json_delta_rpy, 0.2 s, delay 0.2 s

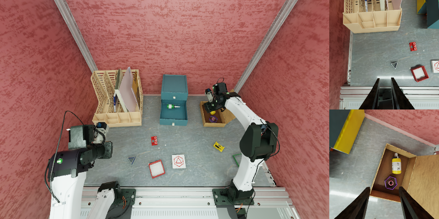R 498 -263 145, 48 -2 -88, 29 -94 18, 59. L 177 321 235, 50 0 -86, 0 -100 0, 26. Camera -47 59 799, 63 -1 -78, 0 -100 1

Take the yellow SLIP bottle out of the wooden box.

{"right": {"position": {"x": 5.3, "y": -14.3, "z": -9.8}, "rotation": {"roll": 1.0, "pitch": 1.1, "yaw": -0.8}, "grip": 0.64}, "left": {"grip": 0.28}}
